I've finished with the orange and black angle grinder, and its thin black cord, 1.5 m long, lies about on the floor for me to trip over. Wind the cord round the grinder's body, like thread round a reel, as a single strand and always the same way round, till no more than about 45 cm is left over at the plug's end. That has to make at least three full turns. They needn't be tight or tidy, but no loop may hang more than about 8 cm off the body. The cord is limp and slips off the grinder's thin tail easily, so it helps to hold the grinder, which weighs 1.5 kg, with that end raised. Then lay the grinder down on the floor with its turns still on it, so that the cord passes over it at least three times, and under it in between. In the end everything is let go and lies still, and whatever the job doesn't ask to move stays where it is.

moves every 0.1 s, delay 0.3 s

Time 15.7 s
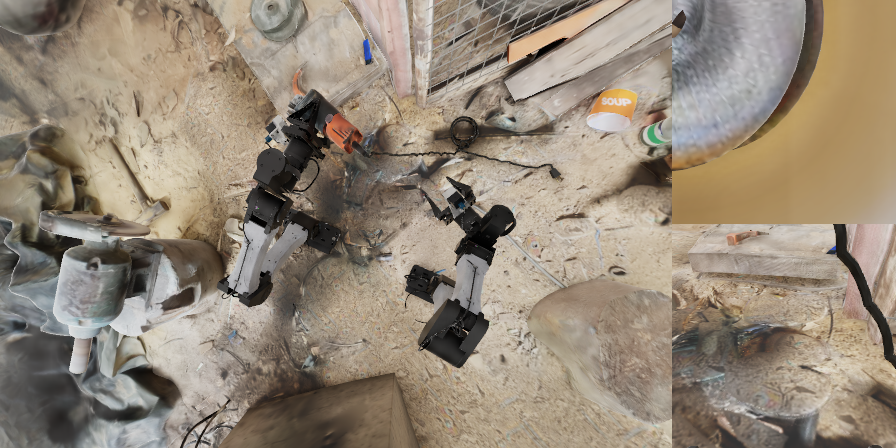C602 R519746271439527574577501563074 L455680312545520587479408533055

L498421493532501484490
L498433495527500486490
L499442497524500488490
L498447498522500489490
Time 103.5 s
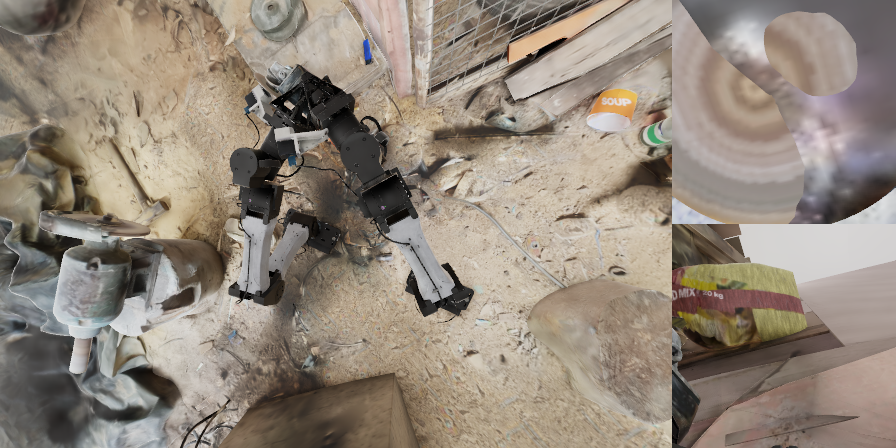C602 R457637312443492582527404509003 L455659314560489579486401496054

R519528509463482538497 L498458489506505478490
R514533502460482535497 L498456489507505478490
R509533496459481534497 L497455490508504477490
R507525490463487529514 L497456490511503482490
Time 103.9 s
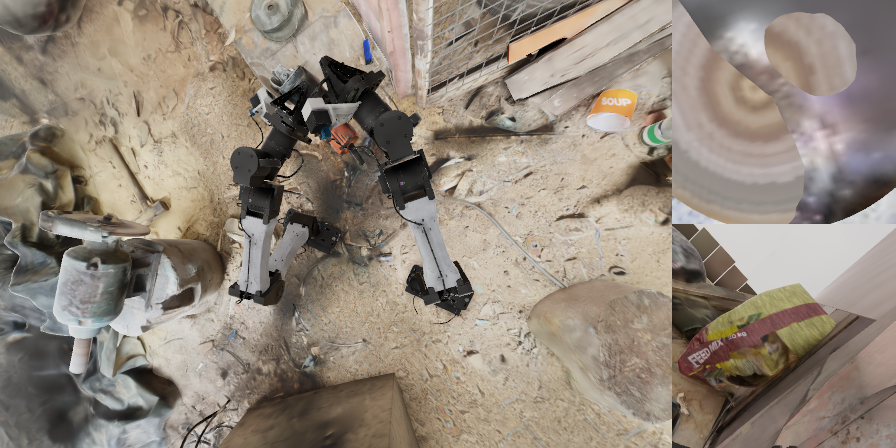C602 R465642320436488576559429538003 L455660314561491579478403506054

R507516487468492524508 L497457490513502487490
R509517484471497514515 L497459490515501490490
R511522481473499507507 L497460490516500492490
R516529477476501496507 L497460490517500493490
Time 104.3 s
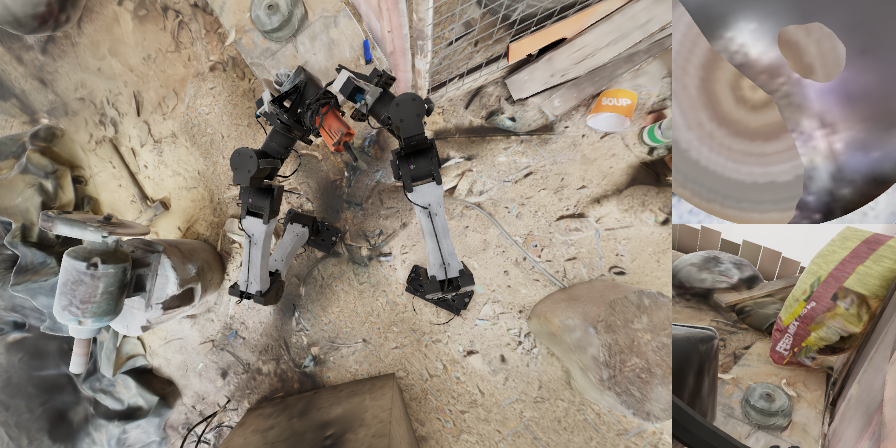C602 R467661323428502569567474570009 L455659314561489578465408515054

R520535474479501488500 L497460491517500493490
R523539471481501482500 L497460491517500493490
R524539469484500478500 L497460491518500494490
R526537464492502483508 L497460491518499495490
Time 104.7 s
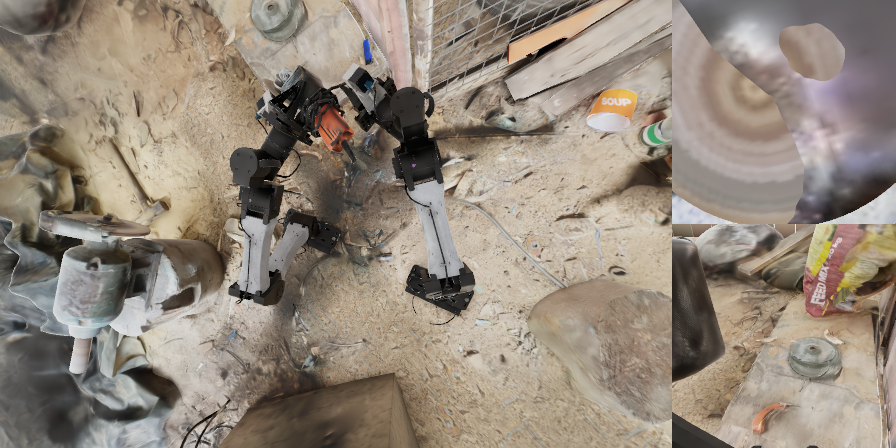C602 R467676321427522565567502575021 L455659314561489578463409516054

R527538460499504489508 L497460491519499495490
R528544458503507494509 L497460491519499496490
R525534465510508498505 L497461490519500496490
R515526483519508503513 L498461490519500496490
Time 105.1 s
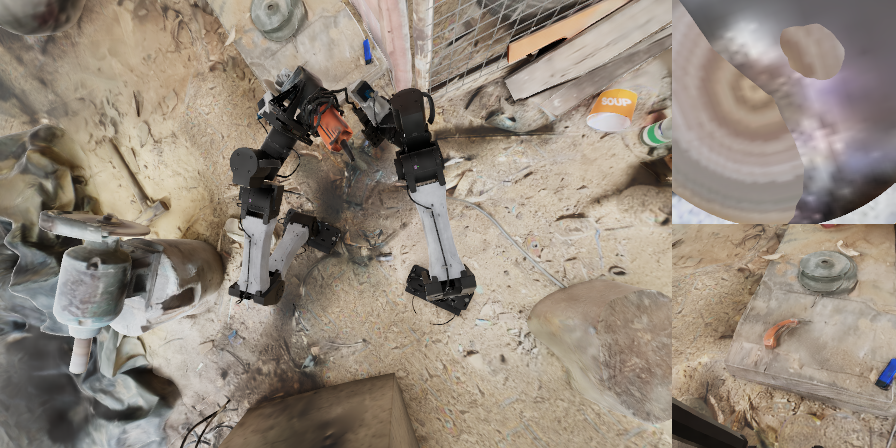C602 R472696312434549556568508573027 L455659314561489579461409517054

R507525496524508508511 L498461490518500496490
R499527507527508511516 L498461490519500496490
R493525513529508513511 L498461490518500496490
R488519516531507514516 L498462490518500496490
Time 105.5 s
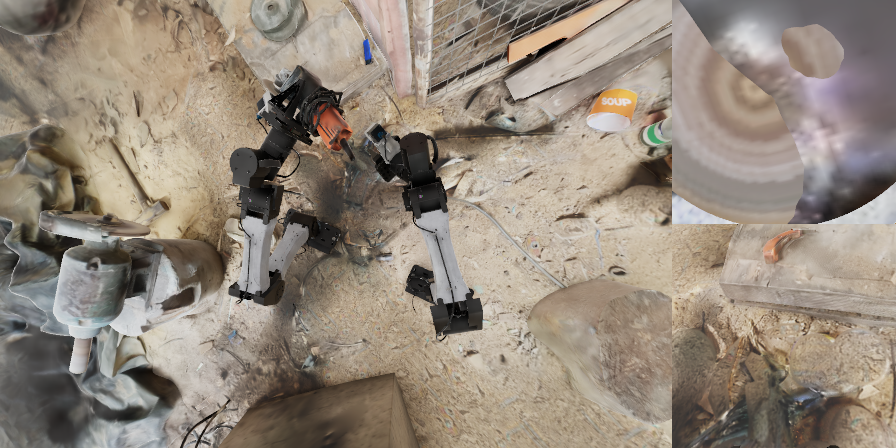C602 R479722297441558556573509568041 L455658314560489579461410517054

R487518519532507515511 L498462490518500496490
R491496520528506513506 L498463490518500496490
R495470519526504511500 L498463491518500496490
R496447520525503509500 L498463491518500496490
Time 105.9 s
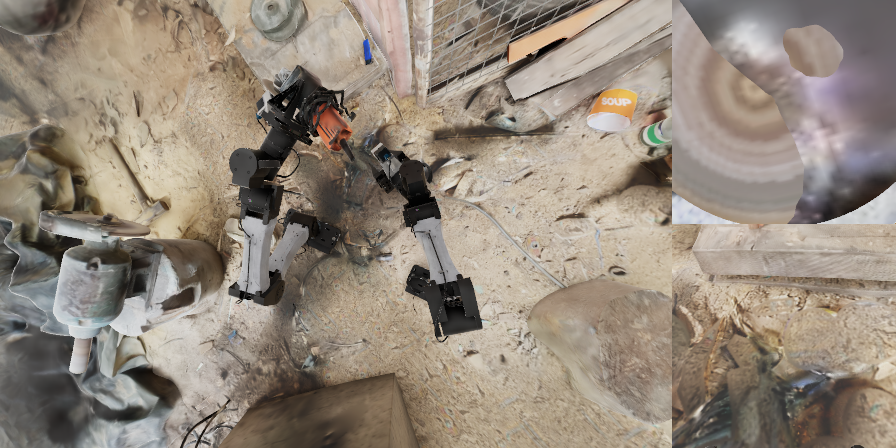C602 R478744294442551563577508564058 L455658314560488579461410517054

R497449516521502507500 L498463491518500496490
R499462510515501505500 L498463490518500496490
R499468507512500504500 L498463491518500496490
R499470506511500503500 L498463491518500496490
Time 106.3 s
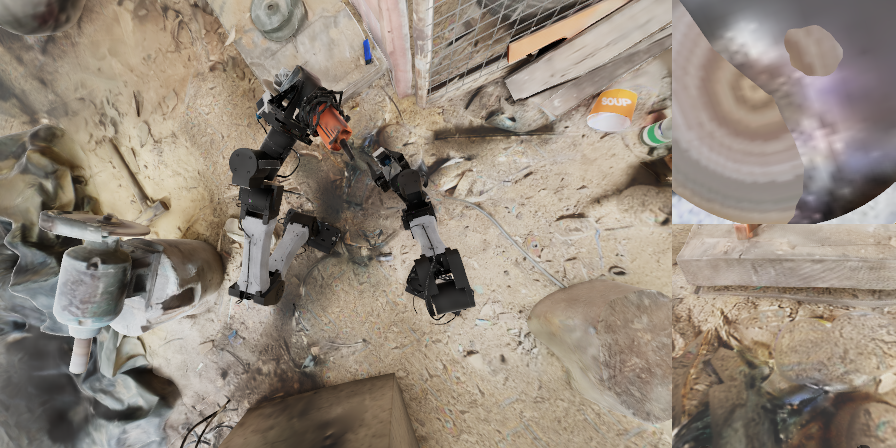C602 R476752297442539572579505561064 L455658314560488579461409516054

R499474504509500503500 L498463491518500496490
R500478503507500502500 L498463491518500496490
R500486502505500502500 L498463491518500496490
R500495501 L498463491518500496490
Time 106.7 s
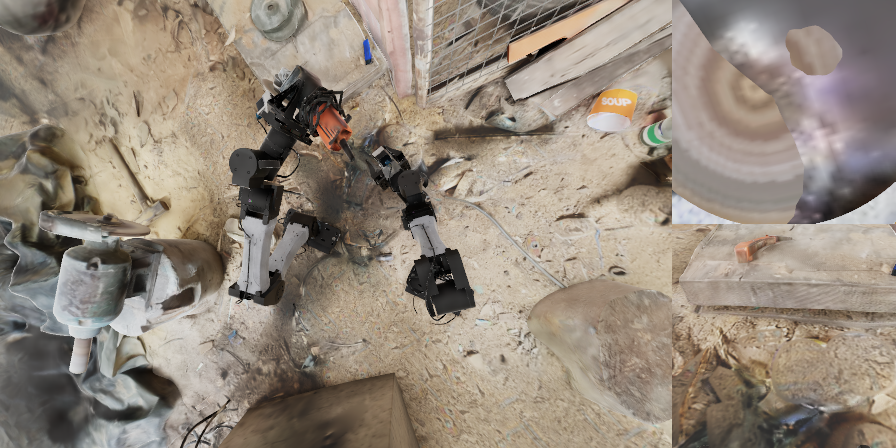C602 R476748298442533574579503561064 L455658314560488579461409516054

L498463491518500496490
R501503500 L498463491518500496490
R501504500 L498463491518500496490
R501504500 L498463491518500496490
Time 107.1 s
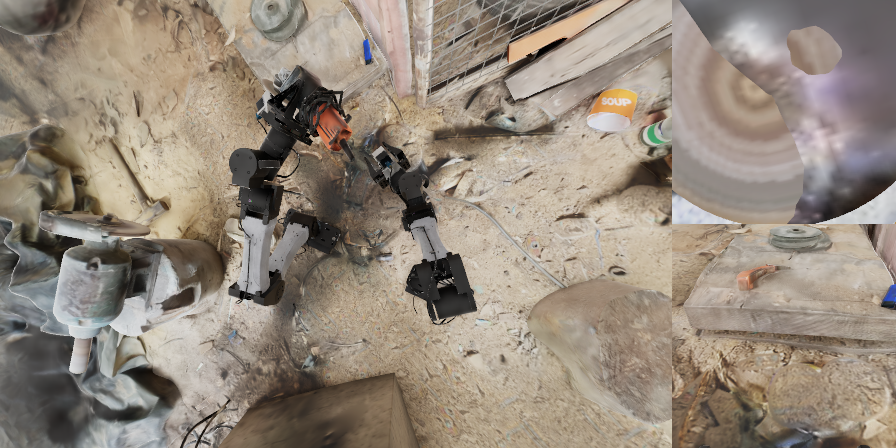C602 R476743299441527576579501561064 L455658314560488579461409516054

R501504500 L498463491518500496490
R501504500 L498463491518500496490
R500504500 L498463491518500496490
R500504500 L498463491517500496490
R500504500 L498463491517501496490
R500504500 L498464491517501496490
R500504499 L498463491517501496490
R500504499 L499463491517501496490
R500503500 L499463491517501496490
R500503500 L499463491517501496490
R500502500 L499463491517500496490
L499464491517500495490
L498464492517500495490
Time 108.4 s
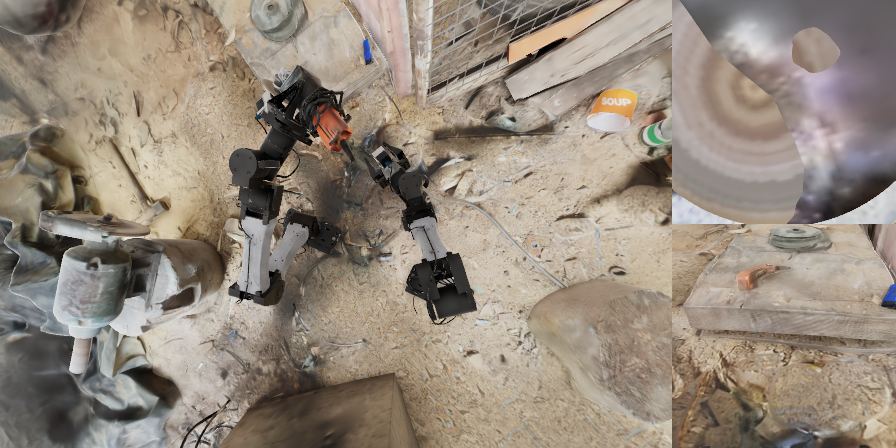C602 R476743299441527576579501561064 L455658314561488579461409516054

L498465492517500496490
L498465492517500496490
R514492483499500499494 L498465492517500496490
R528485466498500498494 L498465492517500496490
R539477450498499497491 L501478497508504500490
R541471446499498497494 L505491501499509504490
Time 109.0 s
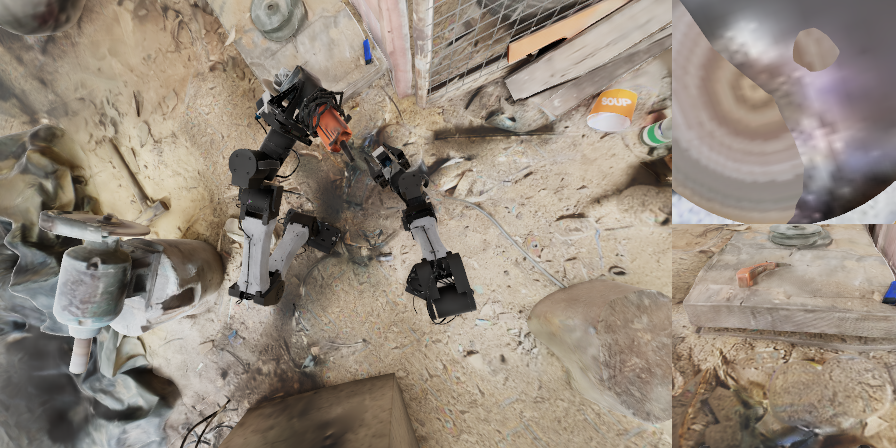C602 R476744298441528576579501561063 L455657314561488578461409516054

R542480447496497495493 L510504505491513507490
R544493447491496494500 L513518511484515510490
R549505452485495492500 L516533515478516512490
R551511454481494491500 L517544517474518514490
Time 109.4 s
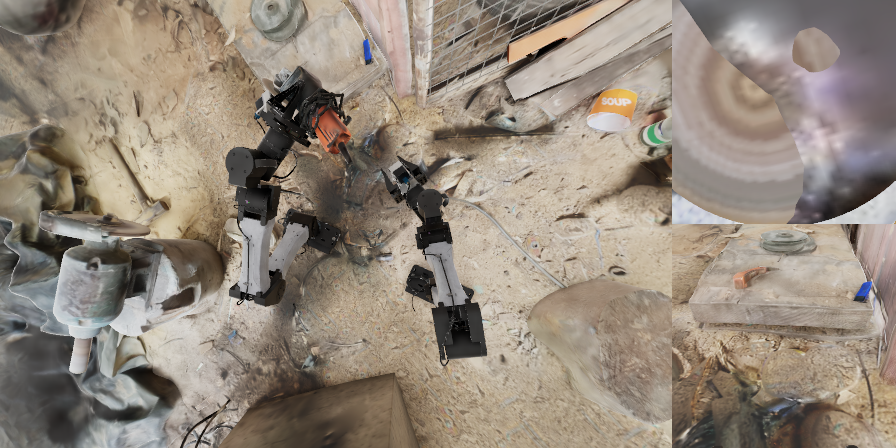C602 R489733286444527578581500558053 L455656313564492576464409521054

R551508457480492490500 L516550516472518515490
R548501456482491491500 L516552512472519514490
R545500454484489492500 L518559507474521514490
R542503453483488494500 L520565503476523512490
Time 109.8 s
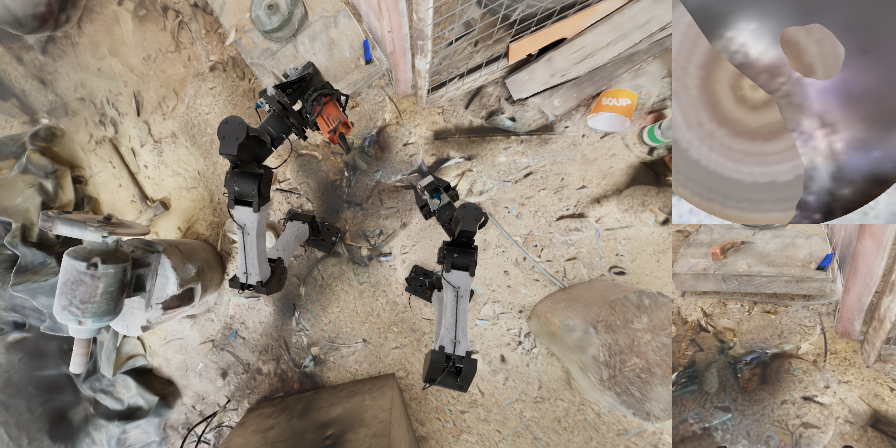C602 R510730275451539578584499554050 L458663317572516568477413544054

R540501452484488495500 L523573498477526511490
R538496453486488495500 L526578495478528509490
R515495463491488497500 L528579492478529508490
R495496474495489500500 L530577488478529506490
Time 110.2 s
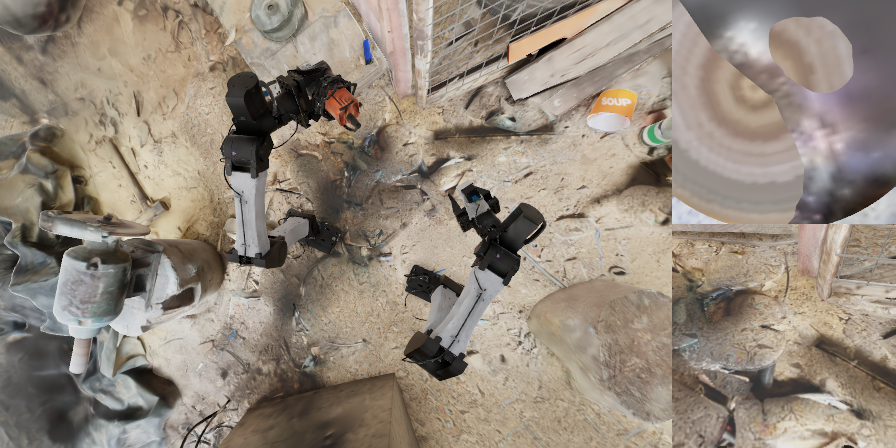C602 R534729266458556571585498552050 L459679325571545554496426567054

R481499482497490502500 L528575482479528507490
R485498488498493502500 L526573476479526508490
R489497492499496502500 L523569466482524514490
R491497494499497502500 L521569458484522518490
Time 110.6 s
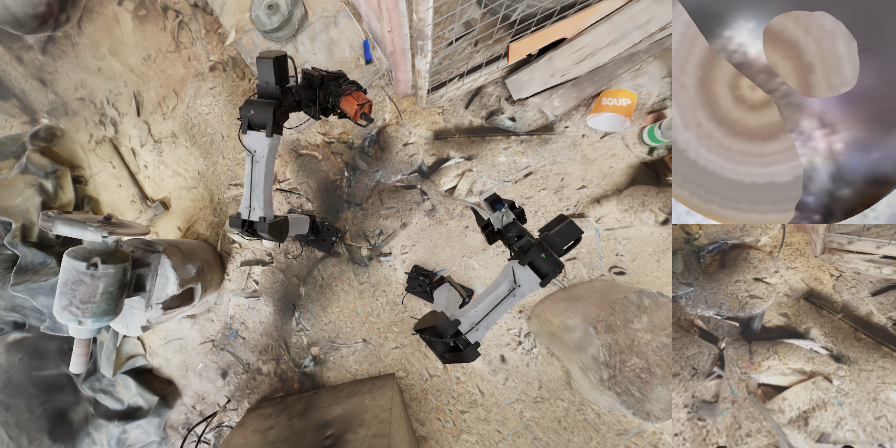C602 R545728259458564564583498556050 L463701329569564534518439577054

R493496496 L518571450485520522490
R495496498 L514578445483518525490
R497497499 L510585443481516529490
R498498500 L506588443481515531490
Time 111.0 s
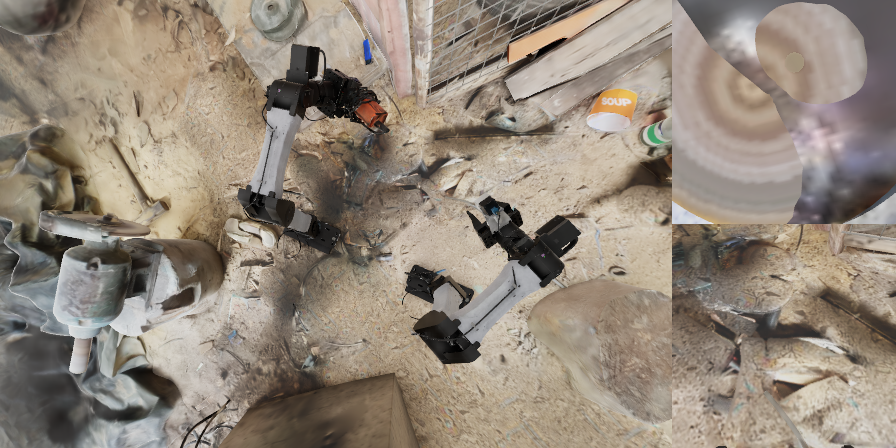C602 R542728256454565561580500560050 L469722331555581520545450574054

R499498501 L503580443484511529490
R499498501 L500572441486507527490
R499498501 L497561438487503524490
R500498501 L495554437488500522490
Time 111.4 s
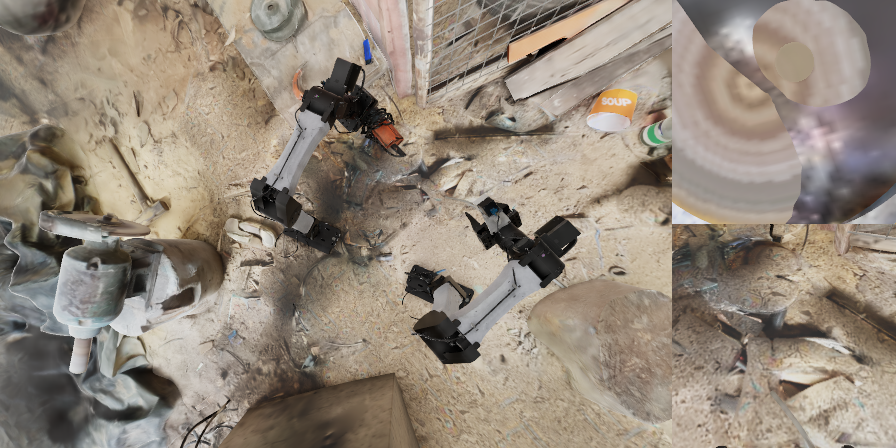C602 R541728255453565560580502561050 L476739324534593515567465566054

L493551436489498522490
L489549435490497523490
L486548435491496525490
L482548437492496526490
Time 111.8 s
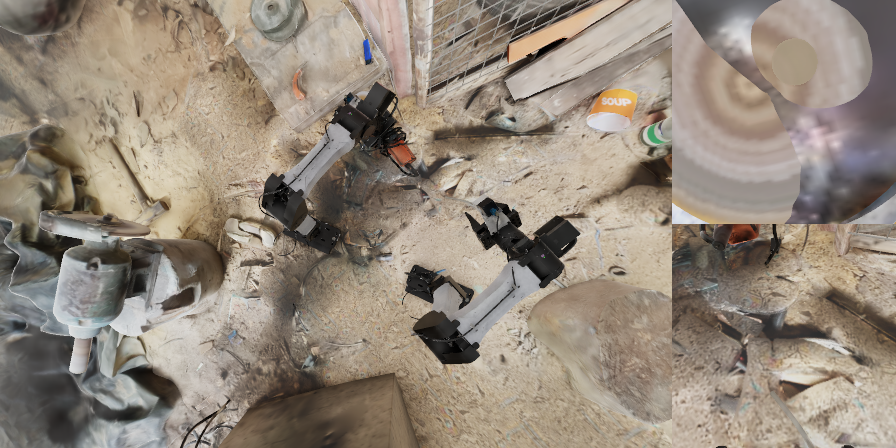C602 R541728255453565560579501561050 L483750316521596518574472561054

L472543450490496524490
L461539462489496523490
L452534472488496522490
L448531476489496522490
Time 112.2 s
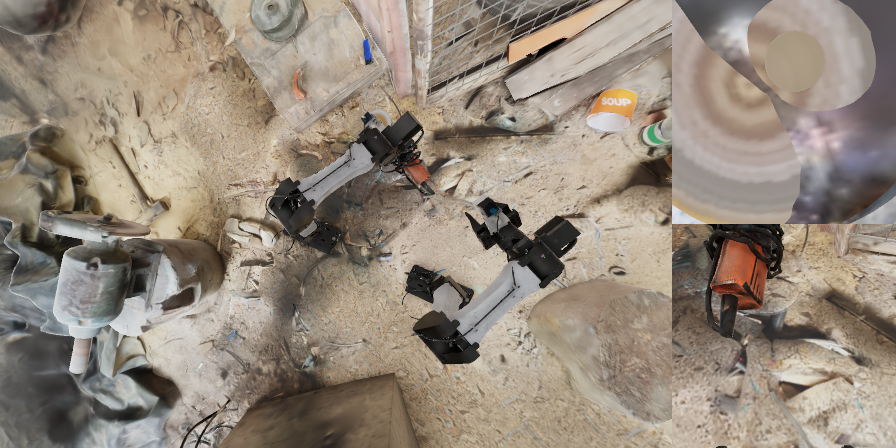C602 R541727256453564560579501561050 L495756303515596523576474559054

L449530475488498522490
L450531473487499522490
L452529472487500521490
L457524473488500519490
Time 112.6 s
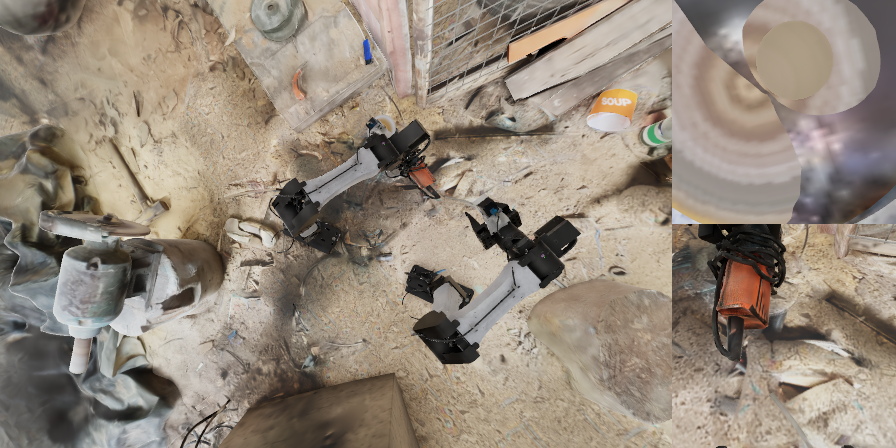C602 R541727256453564561579501561050 L496758301513596524575474561054

L464516476489500517490
L473507480491501513490
L479502485493501510490
L483501487495501508490
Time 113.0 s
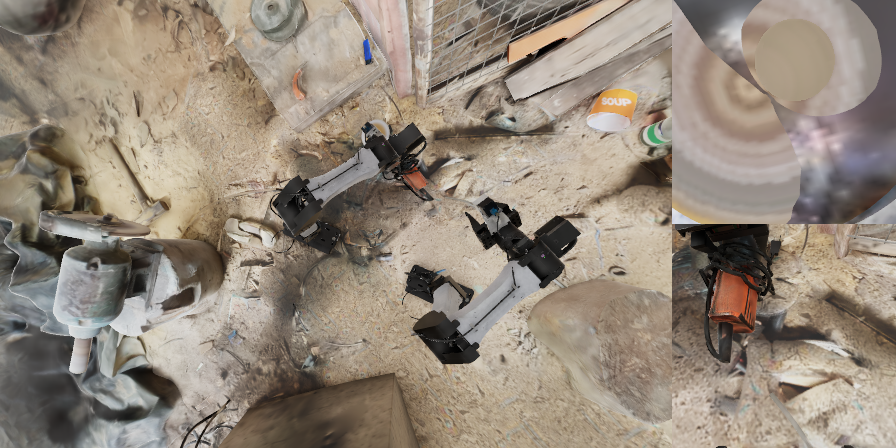C602 R541727256453564561579501561050 L490764299505598520576483563054

L484500488495500507490
L486500490496500506490
L489500491496500505490
L492499493497500504490
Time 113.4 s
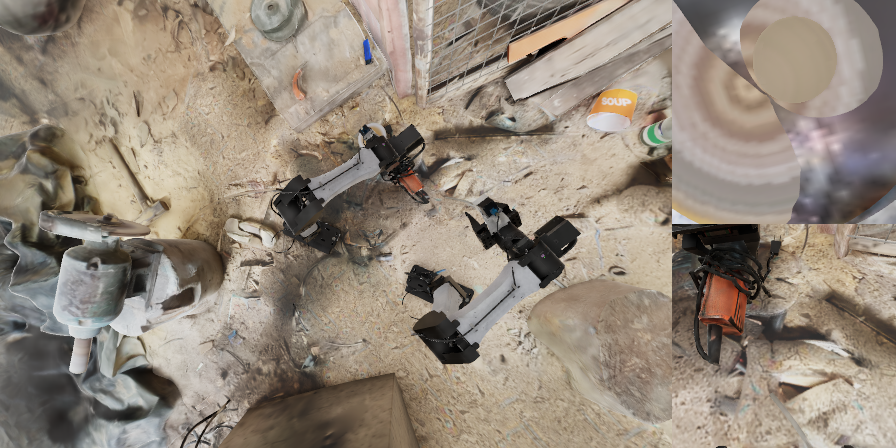C602 R541727256453564561579501561050 L487765297500598517576489563054

L494499495498500503490
L497499497
hold
hold
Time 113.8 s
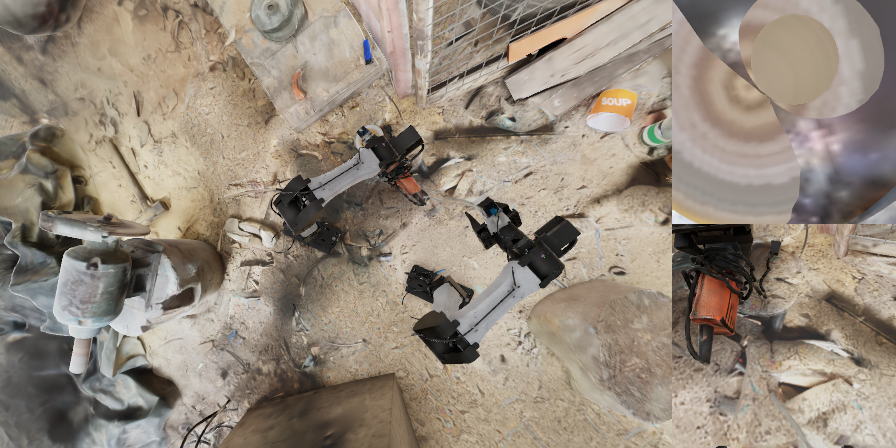C602 R541727256453564561579501561050 L485765295496599515577494564054

hold
L502501500
L504503498
L504506497
L505508497
L506510496
L507512495
L506515494
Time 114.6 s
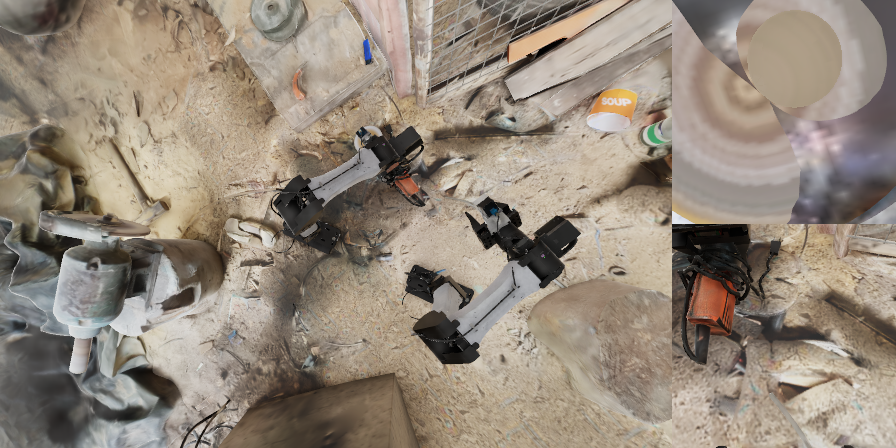C602 R541727256453564561579501561050 L484766295495599514577495564054

L505516494
L504517494
L503518494
L502519494
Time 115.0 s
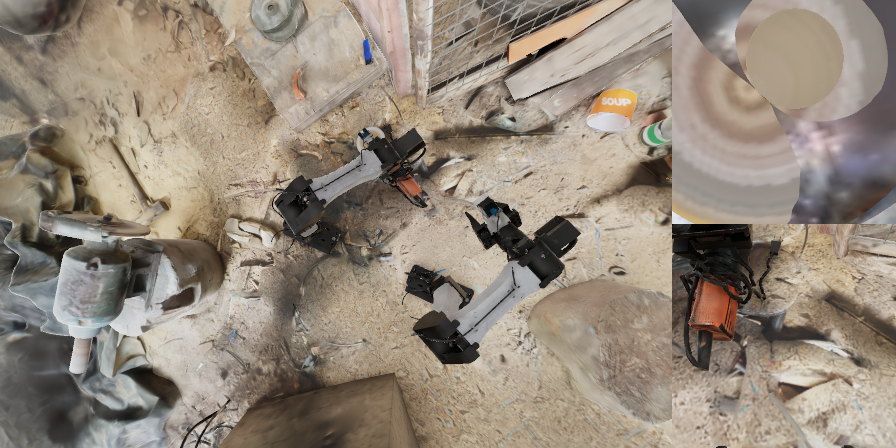C602 R541727256453564561579501561050 L486766294496599515577494564054

L502519494
L501519495
L501519496
L501519497
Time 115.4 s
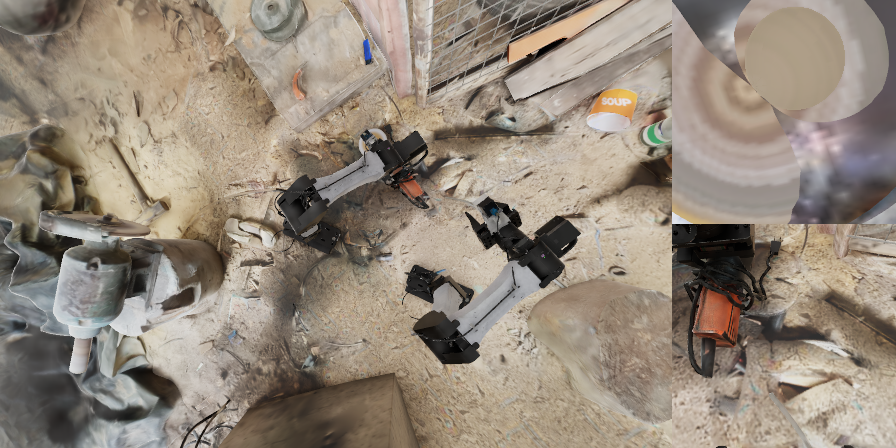C602 R541727256453564561579501561050 L487768293496599515577494564054

L500519497
L500519497
L500520496
L499520496
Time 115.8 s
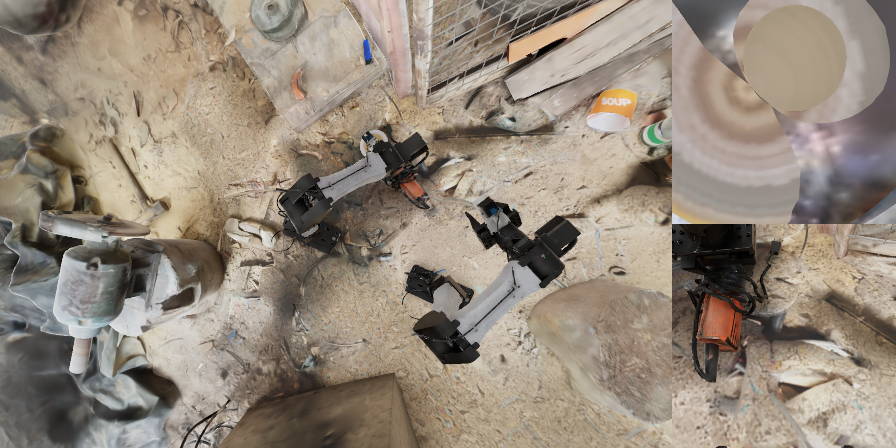C602 R541727256453564561579501561050 L487771293496599515577494564054

L499520496
L499520497
L499521497
L498523496
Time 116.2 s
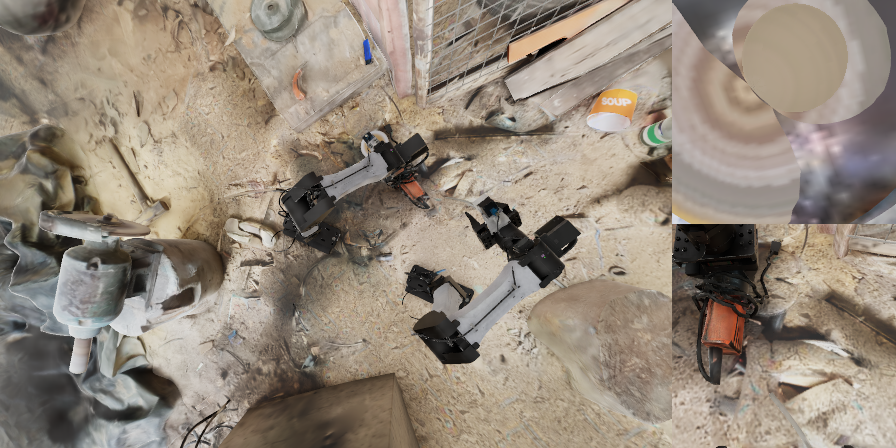C602 R541727256453564561579501561050 L488774293496599515577493564054

L497525496
L497526496
L497529496
L497532496
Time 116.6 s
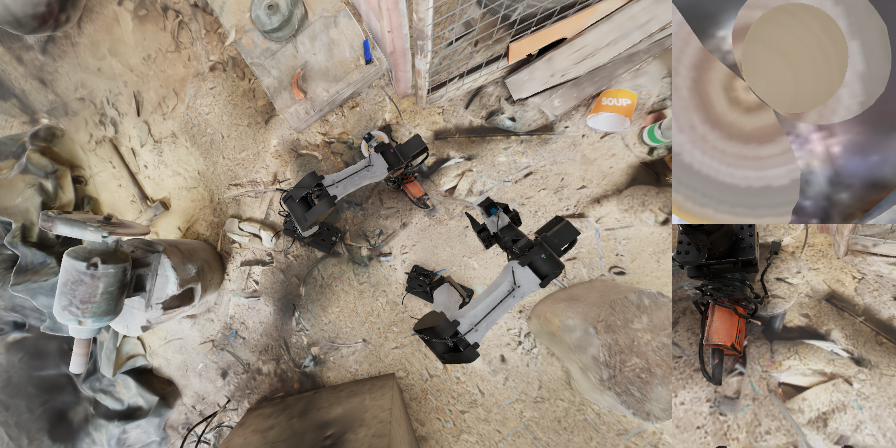C602 R541727256453564561579501561050 L488775293496599515577493564054

L497534496
L497536496
L497539497
L498542497
L498543497
L498546497
L499547496
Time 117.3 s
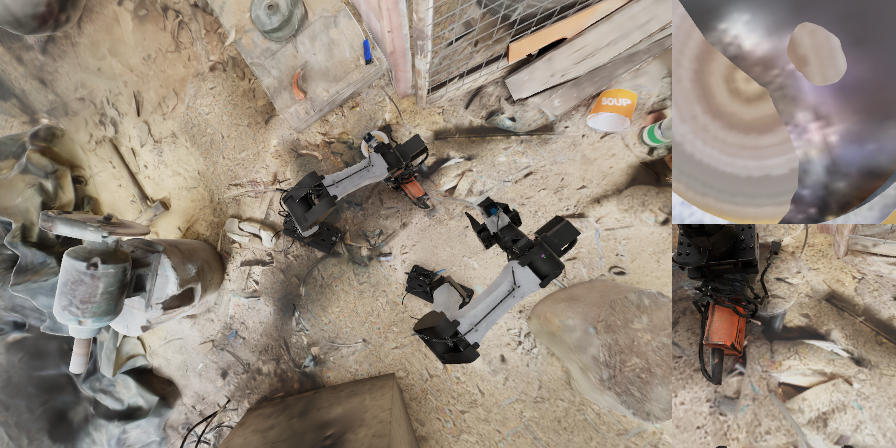C602 R541727256453564561579501561050 L488775293496599515577493564054

L500500500500500500490
hold
hold
L501502500
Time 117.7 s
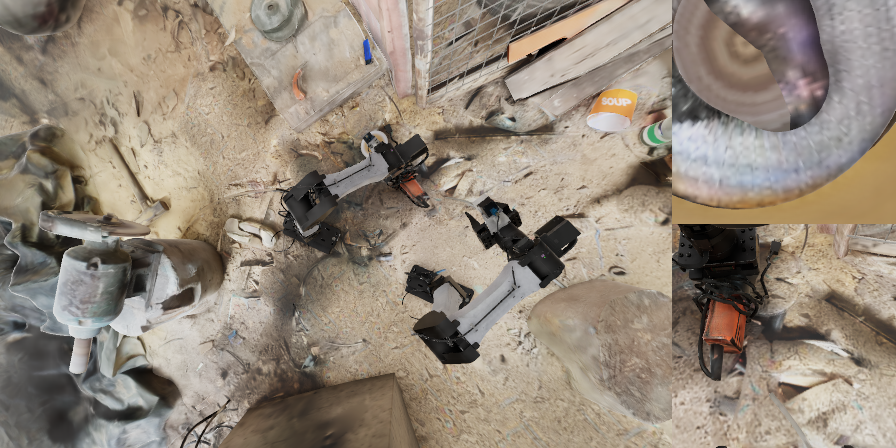C602 R541727256453564561579501561050 L488776293496599516577493564054

L501502500
L501502500500500499514
L501502500500500499505
L501502500
L495509496498500503500
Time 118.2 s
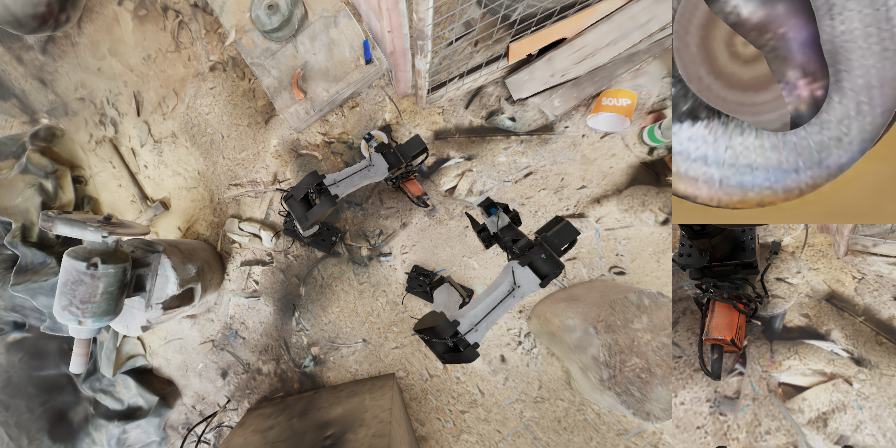C602 R541727256453564561579501561050 L488776293496599516577493564054

L494513496498500503500
L494513496498500503500
L494513496498500503500
L494512496498500503509
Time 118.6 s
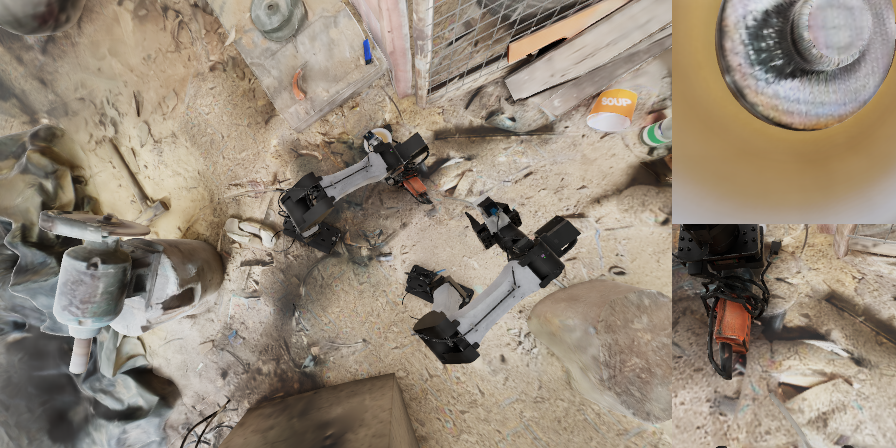C602 R541727256453564561579501561050 L489773294499598518577490564060

L495512496498500503509
L495510496498500503505
L494507495497500504500
L494503495498500503500
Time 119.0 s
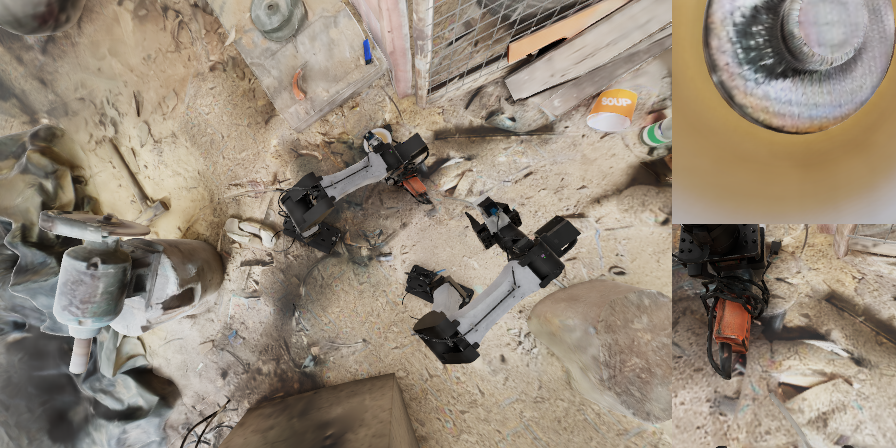C602 R541727256453564561579501561050 L490774295499598518576489563065

L495501496498500502500
L495500496498500502511
L496500496498500502511
L496500497499500502506
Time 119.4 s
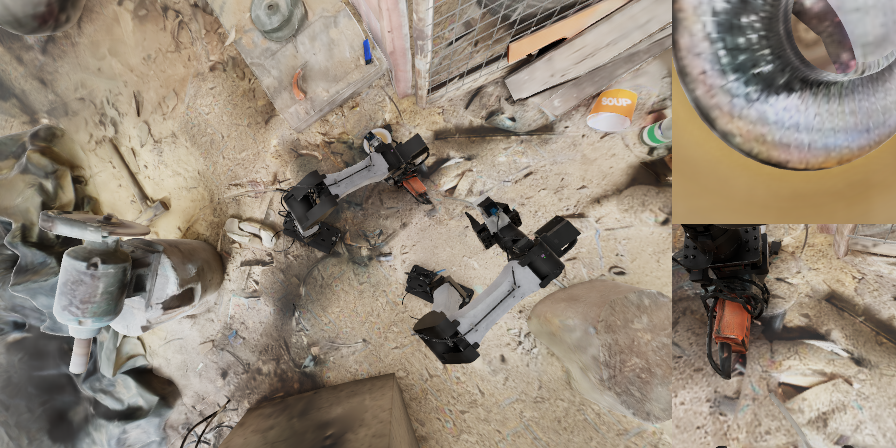C602 R541727256453564561579501561050 L489776295498598518577490564068

L498499498
hold
hold
L501487500
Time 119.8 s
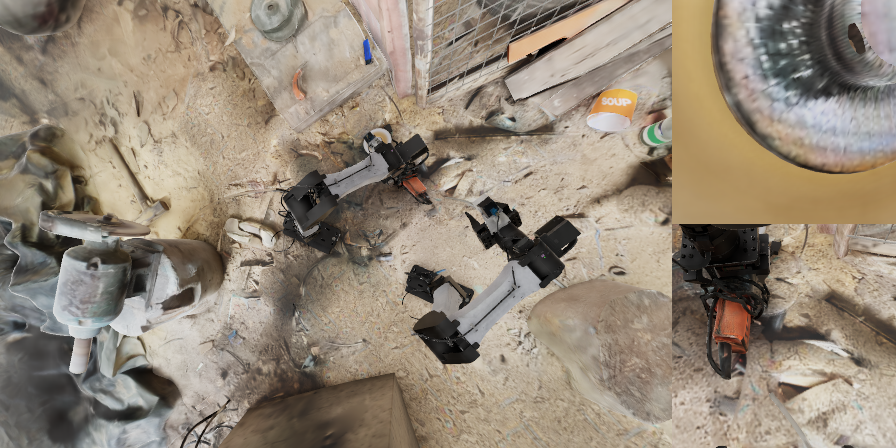C602 R541727256453564561579501561050 L488776294496599517577492564078

L502474501
L503462501
L505452503501500497500
L501446503502500497500
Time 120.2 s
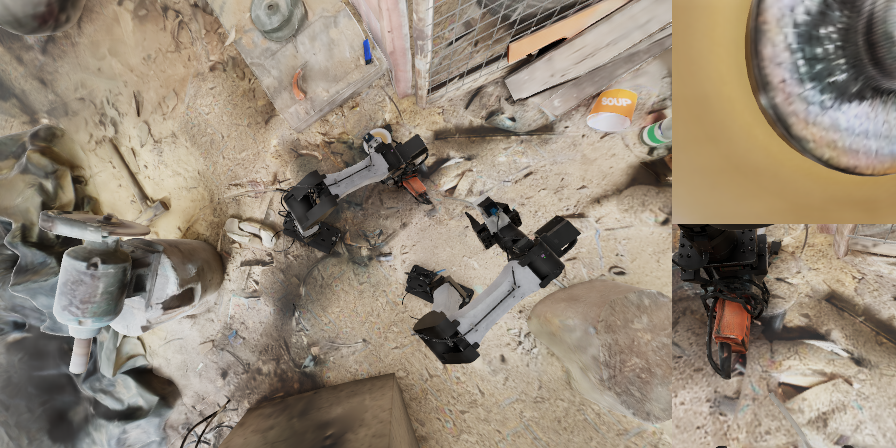C602 R541727256453564561579501561050 L487776293495599515577494564078

L497445502
L488442505
L480440508
L471447514503501498500
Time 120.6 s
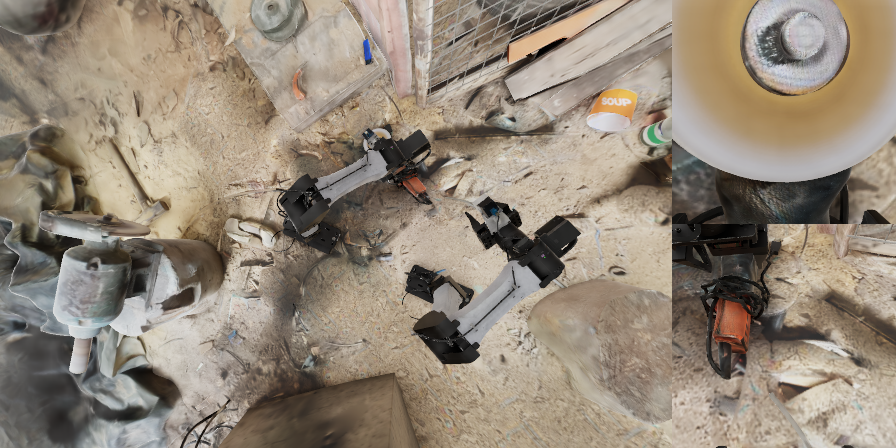C602 R541727256453564561579501561050 L488765294495599516577494564078

L464456519505501497500
L464466519506502497500
L464473521508503497500
L464479522509504497500
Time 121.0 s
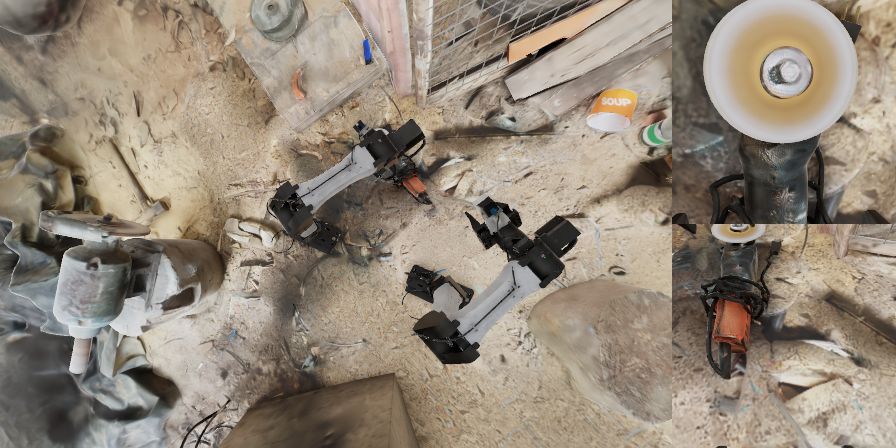C602 R541727256453564561579501561050 L483750297497598517575491565078

L466482523509504497500
L478483520509504496500
L485484519509505496500
L488486518508505496500
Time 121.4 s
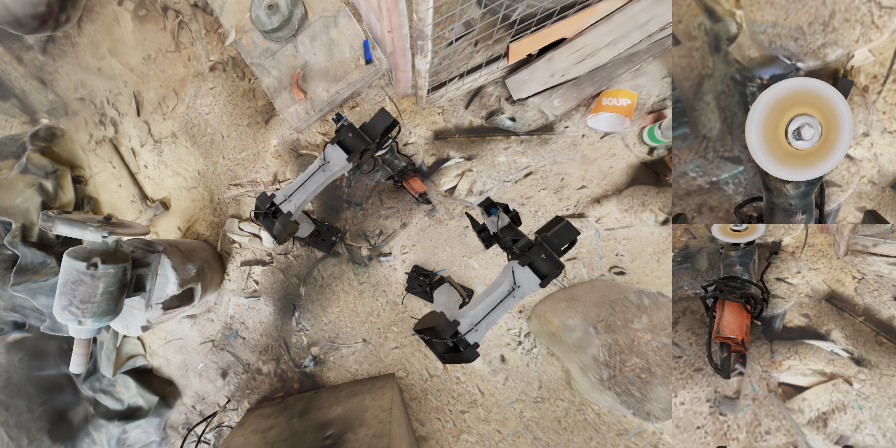C602 R541727256453564561579501561050 L471743303498598522574487566078

L487487518508504496500
L489486517508503496500
L492487514508503496500
L495487512507503496500
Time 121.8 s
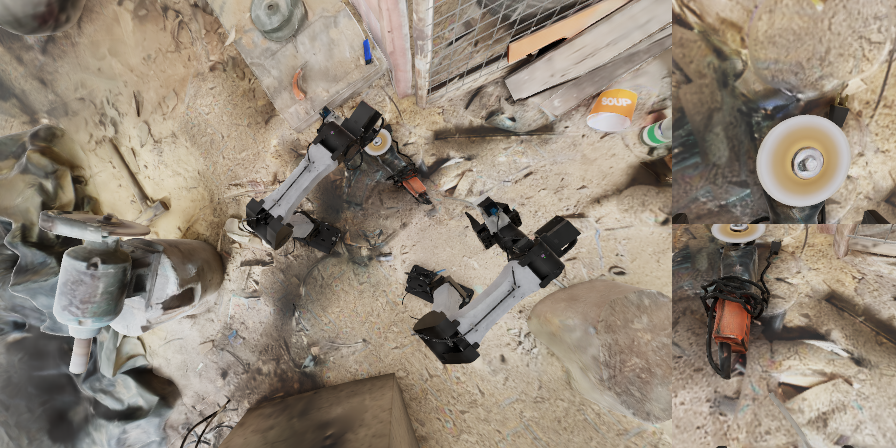C602 R541727256453564561579501561050 L464741307500597526575483564078

L495488512507503496500
L496488512507503496500
L496488511507503495500
L497488511506502495500
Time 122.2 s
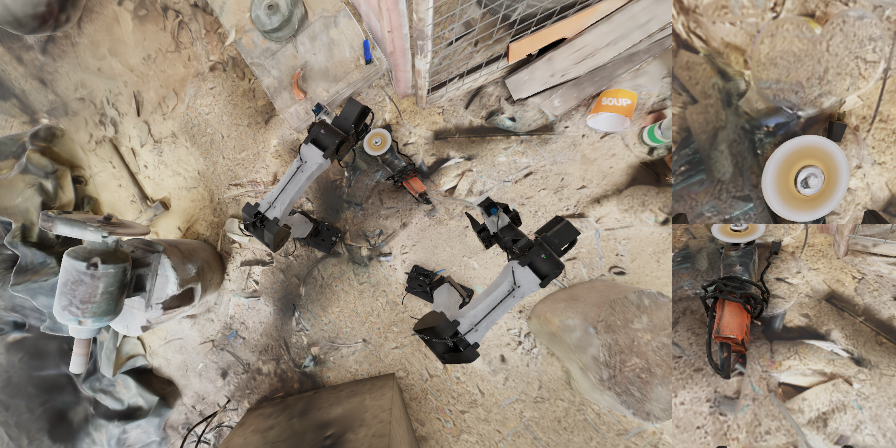C602 R541727256453564561579501561050 L461739309500596528575482564078

L499489509506502495500
L502490508505502496500
L504490506505503496500
L504490506505502496500
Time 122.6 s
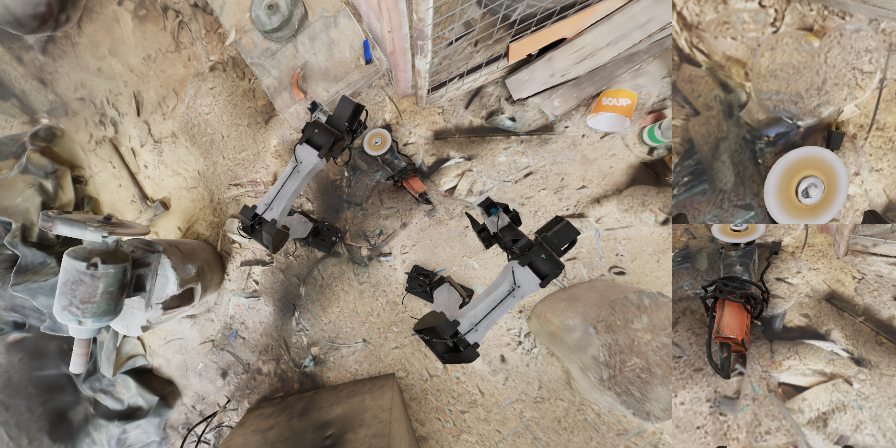C602 R541727256453564561579501561050 L458738311500595530575480563078

L504490506505502496500
L504490506505502496500
L503491506504502496500
L502494504503501497500
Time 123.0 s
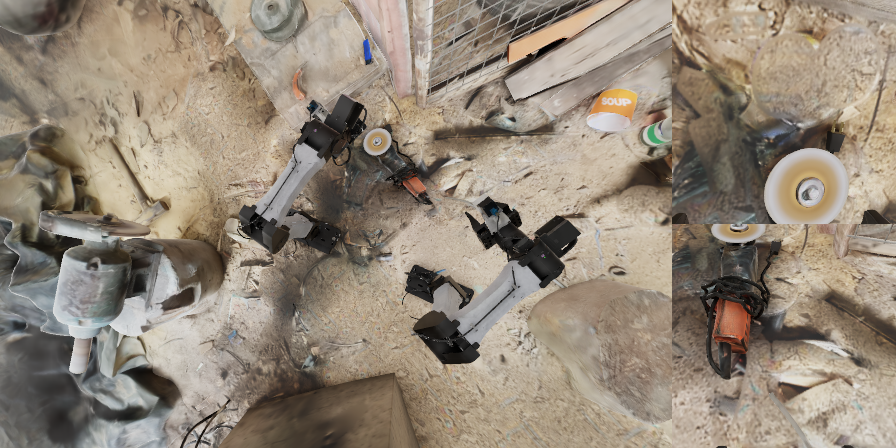C602 R541727256453564561579501561050 L458738311501595530575480563078

L502498503
L502499501
hold
hold
